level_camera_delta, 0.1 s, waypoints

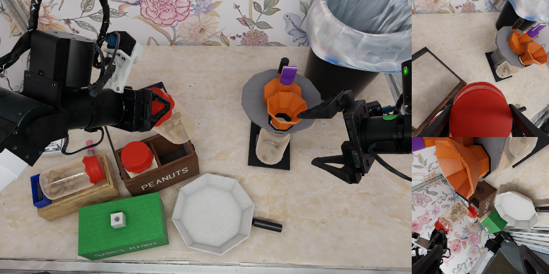R 179 450 258, -70 64 32, 35 70 -63, 92. L -112 429 324, 53 66 54, 84 -31 -45, 67. Camera 710, -2 86 51, 100 2 0

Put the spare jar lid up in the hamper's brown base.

R540540480500496504501 L504510498495507522490
